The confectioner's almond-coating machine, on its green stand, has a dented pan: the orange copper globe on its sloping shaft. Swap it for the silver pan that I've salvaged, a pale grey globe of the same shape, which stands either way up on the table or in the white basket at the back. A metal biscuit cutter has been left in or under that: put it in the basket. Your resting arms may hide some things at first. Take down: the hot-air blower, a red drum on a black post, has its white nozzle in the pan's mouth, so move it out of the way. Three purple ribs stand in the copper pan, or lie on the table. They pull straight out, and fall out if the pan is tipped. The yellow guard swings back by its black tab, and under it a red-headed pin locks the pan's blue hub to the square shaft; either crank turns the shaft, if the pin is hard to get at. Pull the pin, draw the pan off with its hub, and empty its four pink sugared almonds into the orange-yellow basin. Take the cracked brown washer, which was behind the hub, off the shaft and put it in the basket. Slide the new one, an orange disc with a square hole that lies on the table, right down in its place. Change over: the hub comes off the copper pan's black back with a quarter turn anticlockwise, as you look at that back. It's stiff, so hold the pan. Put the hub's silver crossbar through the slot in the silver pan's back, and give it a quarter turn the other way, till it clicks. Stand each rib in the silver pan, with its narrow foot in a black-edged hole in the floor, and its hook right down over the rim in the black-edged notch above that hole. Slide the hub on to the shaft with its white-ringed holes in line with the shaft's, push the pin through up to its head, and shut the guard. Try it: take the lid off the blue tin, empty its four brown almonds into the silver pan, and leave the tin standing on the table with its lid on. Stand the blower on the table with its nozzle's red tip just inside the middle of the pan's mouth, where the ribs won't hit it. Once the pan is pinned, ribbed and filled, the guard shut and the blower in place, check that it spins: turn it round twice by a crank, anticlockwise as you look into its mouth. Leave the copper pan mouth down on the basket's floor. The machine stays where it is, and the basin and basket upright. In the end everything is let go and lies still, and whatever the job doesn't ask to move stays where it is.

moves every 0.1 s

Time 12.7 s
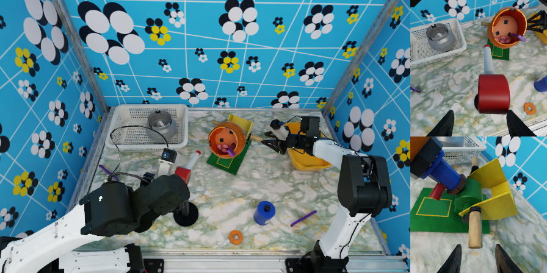C551 R565689400426548548546483587041 L481643325520565574596503471064

L519520519501505499500
L520522519500505500500
L518514513500506499500
L515505507501505498500
L510499502501504497500
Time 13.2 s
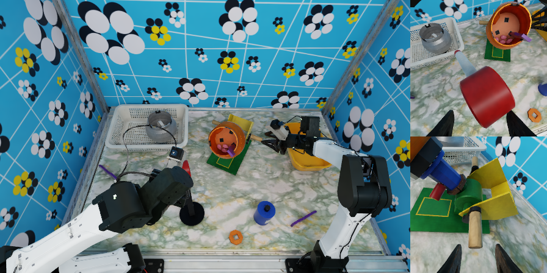C551 R565689400426548548546483587041 L484649330521565573595504469064

L506499500500502497500
L505500500499501497460
L504500500500501498460
L504500500500501498460
L504500500500501498474
